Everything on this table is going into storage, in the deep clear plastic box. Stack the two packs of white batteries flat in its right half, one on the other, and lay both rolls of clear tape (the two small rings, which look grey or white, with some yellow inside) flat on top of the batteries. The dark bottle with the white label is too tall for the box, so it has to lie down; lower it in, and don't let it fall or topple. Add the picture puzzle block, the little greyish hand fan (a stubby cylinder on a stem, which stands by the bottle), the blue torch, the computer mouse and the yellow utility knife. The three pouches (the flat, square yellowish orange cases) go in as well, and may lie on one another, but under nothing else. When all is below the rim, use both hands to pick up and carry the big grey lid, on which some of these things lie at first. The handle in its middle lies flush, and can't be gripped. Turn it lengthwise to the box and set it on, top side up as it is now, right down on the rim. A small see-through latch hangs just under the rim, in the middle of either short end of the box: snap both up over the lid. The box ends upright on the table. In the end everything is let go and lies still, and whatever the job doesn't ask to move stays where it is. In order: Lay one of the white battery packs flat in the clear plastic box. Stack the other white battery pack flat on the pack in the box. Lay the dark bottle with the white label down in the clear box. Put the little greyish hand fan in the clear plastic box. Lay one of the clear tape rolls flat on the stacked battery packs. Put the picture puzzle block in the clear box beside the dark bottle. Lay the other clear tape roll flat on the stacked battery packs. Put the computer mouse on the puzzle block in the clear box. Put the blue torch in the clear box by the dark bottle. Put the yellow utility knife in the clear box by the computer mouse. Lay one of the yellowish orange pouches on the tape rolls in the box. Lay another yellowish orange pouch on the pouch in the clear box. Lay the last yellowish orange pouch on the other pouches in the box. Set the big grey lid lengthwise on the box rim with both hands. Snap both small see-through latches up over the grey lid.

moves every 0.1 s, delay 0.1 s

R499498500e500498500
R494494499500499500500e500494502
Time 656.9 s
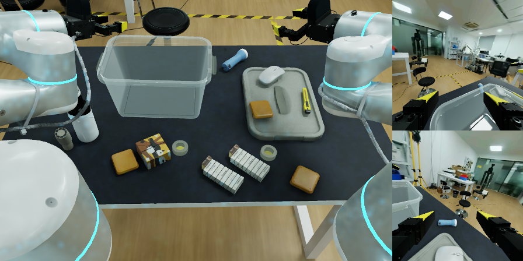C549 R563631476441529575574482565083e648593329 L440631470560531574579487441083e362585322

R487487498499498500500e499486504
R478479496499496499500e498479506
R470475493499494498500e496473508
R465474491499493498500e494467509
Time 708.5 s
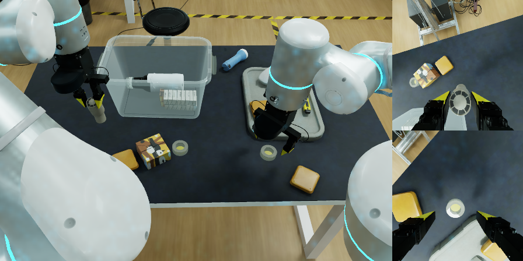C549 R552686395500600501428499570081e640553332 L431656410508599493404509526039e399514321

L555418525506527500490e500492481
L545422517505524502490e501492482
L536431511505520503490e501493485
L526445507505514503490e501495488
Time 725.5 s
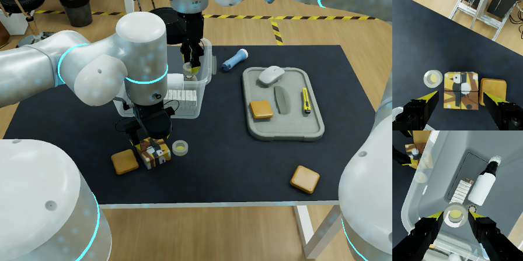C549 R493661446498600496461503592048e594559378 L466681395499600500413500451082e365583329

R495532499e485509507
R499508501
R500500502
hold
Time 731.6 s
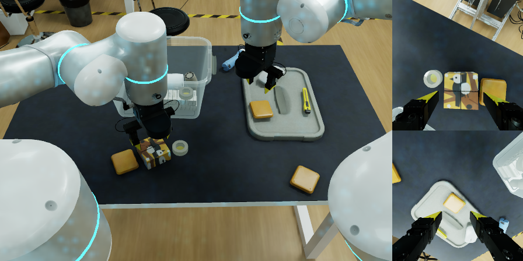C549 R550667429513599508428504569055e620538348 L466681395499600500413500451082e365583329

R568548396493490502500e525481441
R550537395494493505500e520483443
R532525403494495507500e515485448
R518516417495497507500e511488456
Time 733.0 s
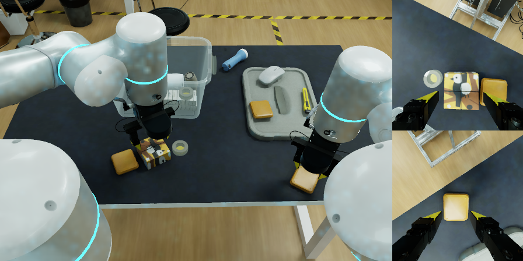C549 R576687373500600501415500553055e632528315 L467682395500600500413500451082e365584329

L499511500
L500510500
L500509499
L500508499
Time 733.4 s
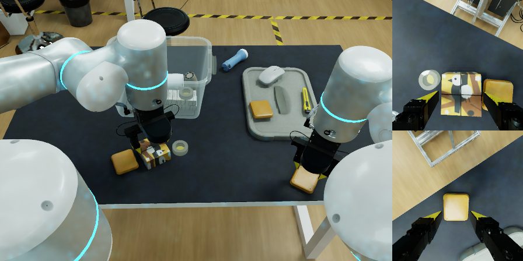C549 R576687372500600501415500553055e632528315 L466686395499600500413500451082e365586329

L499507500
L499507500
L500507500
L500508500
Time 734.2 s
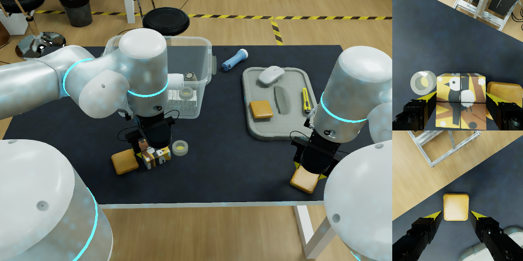C549 R576687372500600501415500553055e632528315 L466691395499600500413500451079e365588330

L500501500500500500460
L500500500500500500460
L500501500500500500460
L500497500
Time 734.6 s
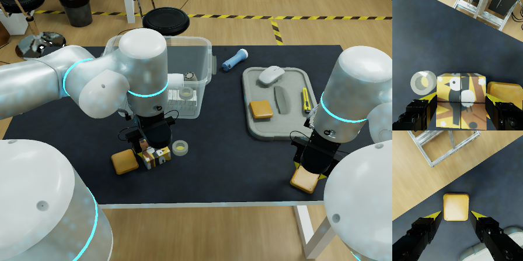C549 R576687372500600501415500553055e632528315 L466691395499600500413500451076e365588330

L500492500
L500489500
L501487501
L500487501
L500487501
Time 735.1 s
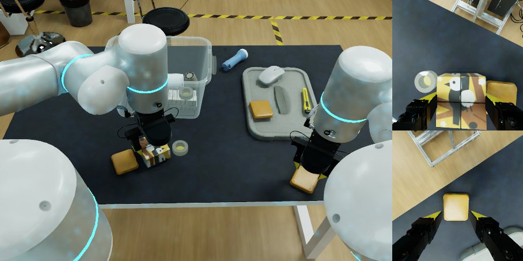C549 R576687372500600501415500553055e632528315 L466688395499600500413499451076e365586330

L500491501
L500495500
L500498500
L500498500
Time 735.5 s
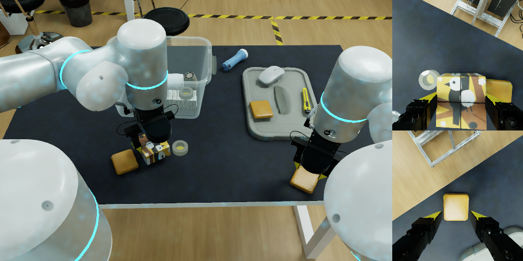C549 R576687372500600501415500553055e632528315 L466685395499600500413499451076e365585329

L500498500
L500498500
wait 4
L498494503500498500490e500497499
L494480512500490500490e500489499
L489459523500480500490e501478500
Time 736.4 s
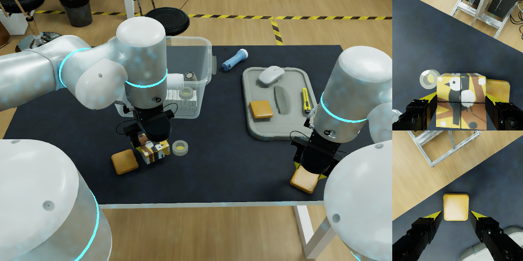C549 R576687372500600501415500553055e632528315 L466683395499600499415499448076e365583329

L487440533501474500490e503469500
L488427537502472500490e504465501
L493422533502473500490e506464501
L498424527502476499490e507466501
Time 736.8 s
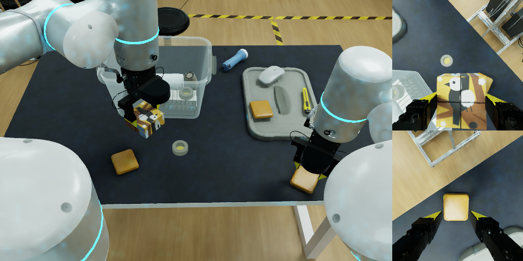C549 R576687372500600501415500553055e632528315 L462661404500600497439497420076e366572329

L501436520503481499490e506472500
L501458513502488500490e504482500
L500481507501496500490e502493500
L500495504
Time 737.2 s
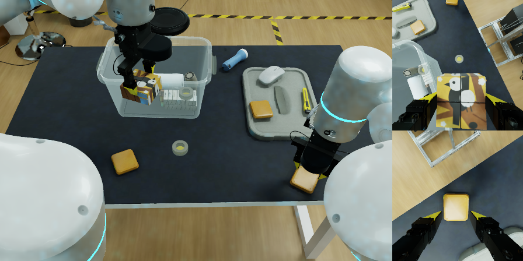C549 R576687372500600501415500553055e632528315 L462640409501600498459499409076e368563329

hold
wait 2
L498500509500496500490e502501504
L495500529500485500490e507501514
L491500554500473499490e514500526
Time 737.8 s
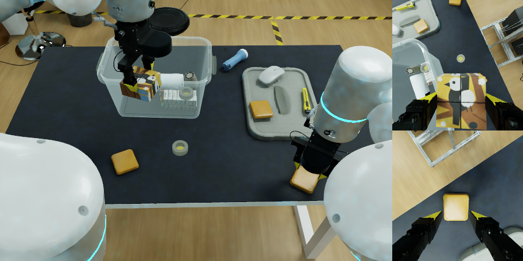C549 R576687372500600501415500553055e632528315 L461639412501600499465499406076e369562331

L487502570500466500490e520500535
L485503572499464500490e524501538
L488504562499469500490e523501534
L492504542499481501490e517501524
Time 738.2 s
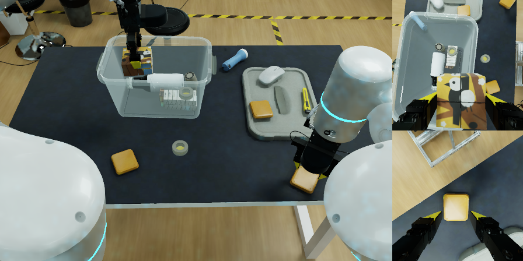C549 R576687372500600501415500553055e632528315 L456639436502600499512499401076e375563341

L498503519499493501490e509500513
L501502505
hold
hold
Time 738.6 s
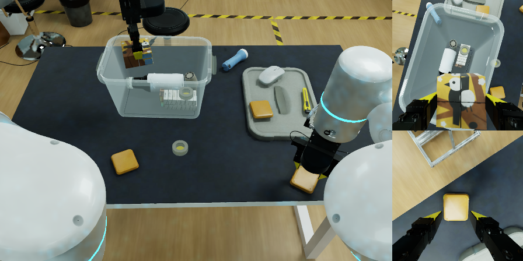C549 R576687372500600501415500553055e632528315 L455639444501600499523499403076e379563347

hold
L500503500500499500490e499501500
L500507501500495500490e499503500
L499512502500491500490e499505501
L498518503500487500490e499507501
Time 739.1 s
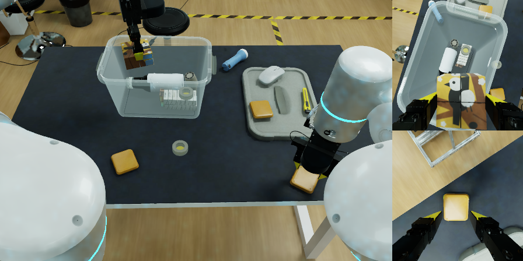C549 R576687372500600501415500553055e632528315 L454641444501600499529499404076e379563347

L497524503500483500490e499508501
L497529502500480500490e499510502
L496534501499477500490e499511503
L496536501499476500490e500512503
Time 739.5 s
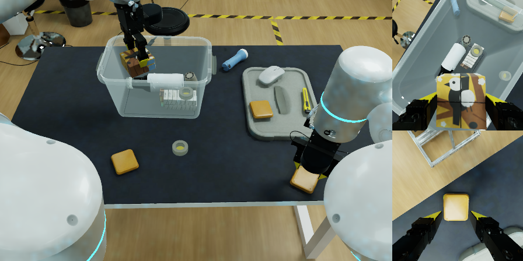C549 R576687372500600501415500553055e632528315 L454648445502600500551499414076e378566347

L496538501499475501490e500513504
L496539499498475501490e500513504
L497539498498475500490e501513504
L496539498499475501490e500512503
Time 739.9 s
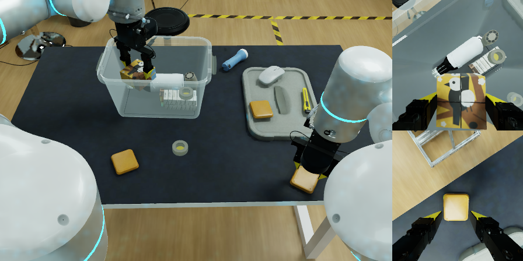C549 R576687372500600501415500553055e632528315 L453662446502600500580499440076e378571349

L496537496499476501490e500512503
L498534495499478501490e501511503
L497531496499480501490e501510503
L497527496499483501490e501509503
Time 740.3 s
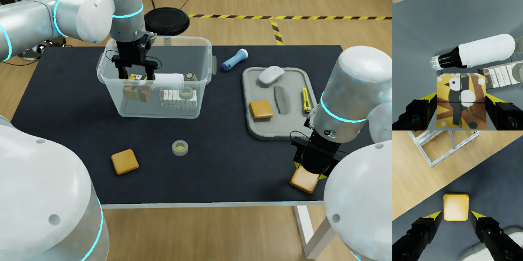C549 R576687372500600501415500553055e632528315 L452677445501600500597499477076e378576350

L498523496499486501490e501508502
L499517497500490501490e501506502
L500510498500495501490e501503501
L500504499e500501501
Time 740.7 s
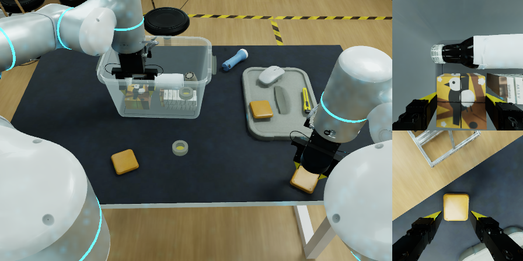C549 R576687372500600501415500553055e632528315 L451685444500600500600500496076e379578350

hold
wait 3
L500505500
L500508500
L500510499
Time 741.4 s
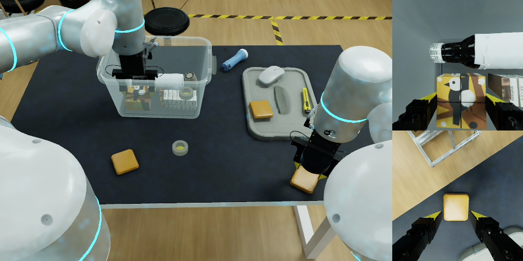C549 R576687372500600501415500553055e632528315 L451686444500600499600500496076e379579351

L500509500
L500507500
L500506500
L500503500500500500514
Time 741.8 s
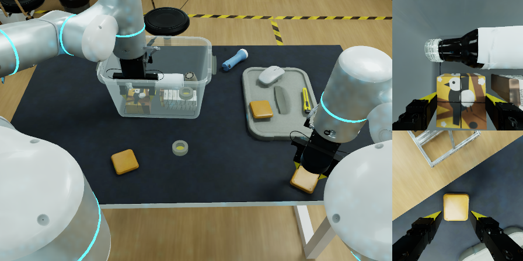C549 R576687372500600501415500553055e632528315 L451689444500600499600500496076e379581351

L500501500500500500507
L500500501500500500506
hold
hold
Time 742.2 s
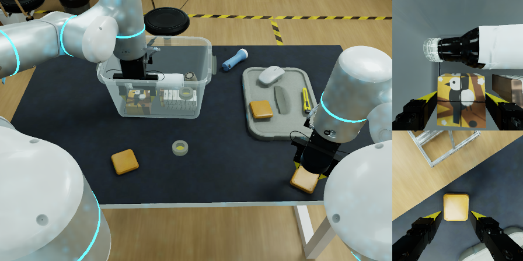C549 R576687372500600501415500553055e632528315 L451690444500600499600500496081e379581351

hold
L500495500
L500491500
L501487500
L500487499
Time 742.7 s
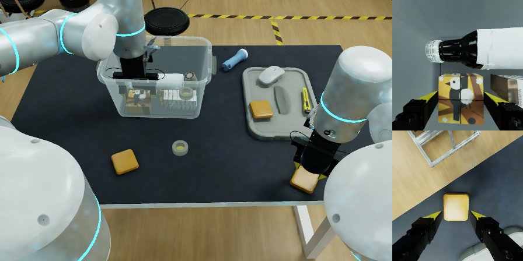C549 R576687372500600501415500553055e632528315 L451688444499600499600501496082e379580351

L500487500
L499487500
L499486500
L499486500
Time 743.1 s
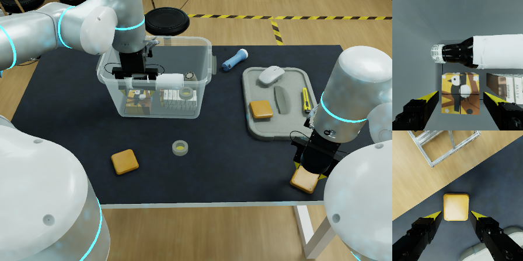C549 R576687372500600501415500553055e632528315 L451683444499600499600501496082e379578351

L500486500
L500487500
L500492499
L499496499
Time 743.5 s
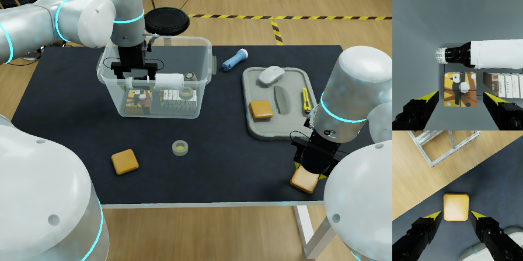C549 R576687372500600501415500553055e632528315 L451679444500600499600500496082e379575350

hold
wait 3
L500480499500503499500e498491495
L503435494500510499500e496471487
L508398490502515500500e497453480
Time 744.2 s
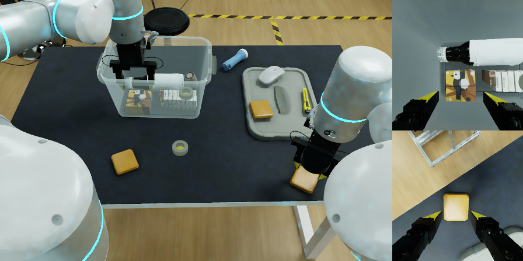C549 R576687372500600501415500553055e632528315 L451673442500600497600500492082e378572348

L511405492504513500500e498458482
L507449497503507500500e499479490
L501486500
hold
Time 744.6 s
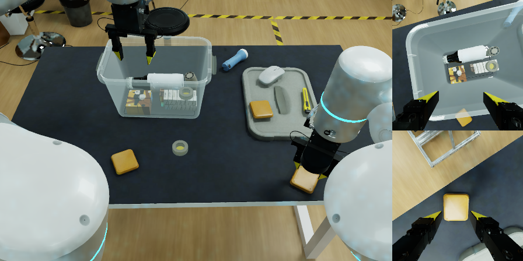C549 R576687372500600501415500553055e632528315 L454646440499600500597501478082e377560343

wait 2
L506501492500504500500e499499498
L521503472500517500500e497498494
L540506445500532501500e494497490
L551507424500541501500e493496488
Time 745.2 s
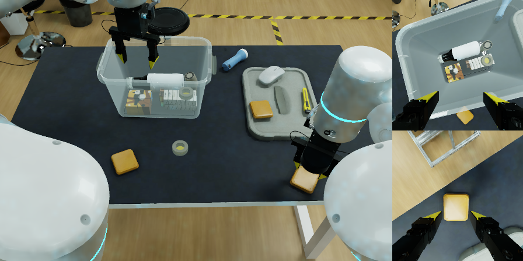C549 R576687372500600501415500553055e632528315 L458646433499600500592501462082e377559342

L551506415500543500500e492496486
L540505421500537500500e493496486
L525504444500524500500e495497490
L510501474500510500500e498499495
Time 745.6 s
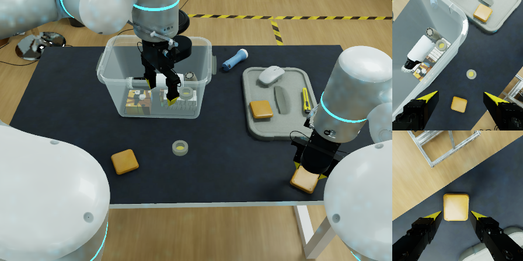C549 R576687372500600501415500553055e632528315 L475649404499600500559501420082e374558338

L502500494
hold
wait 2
L503511502500502500500e502504505
L510539504499508499500e506516518
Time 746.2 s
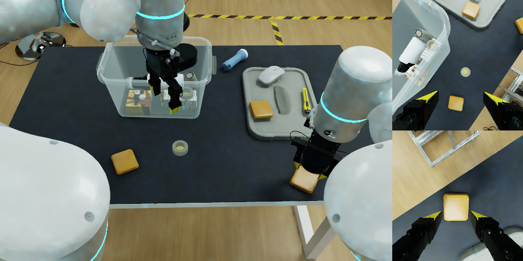C549 R576687372500600501415500553055e632528315 L477650401499600501555501416082e374559338

L517573500498515499500e513528532
L521593492497520501500e519534540
L520590483497520502500e522531539
L515563483497515502500e518521528
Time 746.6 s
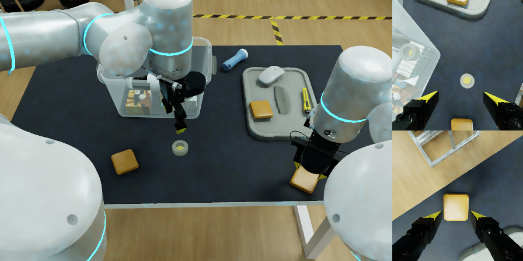C549 R576687372500600501415500553055e632528315 L483675403501600502535501406082e377568346

L506531488498507502500e510509514
L503509497
L502502500
hold
